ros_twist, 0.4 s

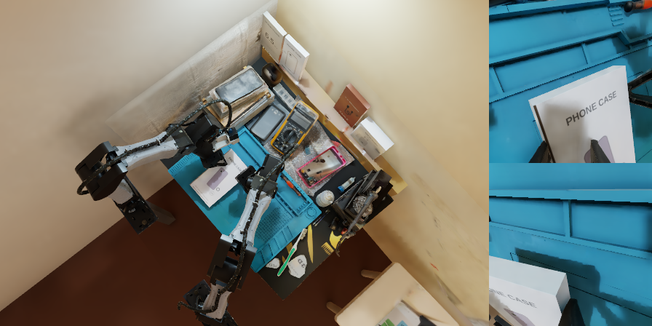R 347 47 39, -8 45 -89, 2 -89 -45, 0. L 330 141 67, 32 -43 -84, -25 -90 37, 35. Camera 205 -138 1392, 13 16 -98, 78 -62 0

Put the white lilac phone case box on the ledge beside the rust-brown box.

right_twist: {linear: {x: 0.061, y: 0.012, z: 0.112}, angular: {x: 0.15, y: -0.42, z: 0.00}}
right_gripper: {position: 0.000}
left_twist: {linear: {x: 0.044, y: 0.006, z: 0.107}, angular: {x: 0.21, y: -0.46, z: -0.39}}
left_gripper: {position: 0.035}
